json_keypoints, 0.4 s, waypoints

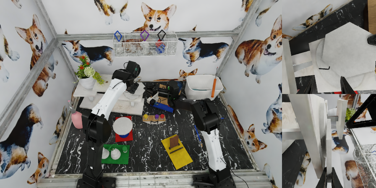R 517 29 177, 33 94 -1, 2 0 100, 7. L 485 132 234, 57 4 -82, -40 -86 -32, 44. Camera -129 67 884, 65 -1 -76, -3 -100 -1
{"right": {"points": [477.7, -84.8, 178.6, 516.9, 28.5, 163.7, 517.6, 28.6, 190.5]}, "left": {"points": [416.6, 126.3, 332.6, 472.1, 104.2, 223.7, 497.8, 159.0, 244.5]}}

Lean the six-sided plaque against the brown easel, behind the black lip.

{"right": {"points": [477.0, -85.0, 186.6, 516.5, 28.4, 177.0, 516.6, 28.3, 197.0]}, "left": {"points": [416.3, 126.5, 332.4, 471.9, 104.4, 223.6, 497.6, 159.0, 244.4]}}
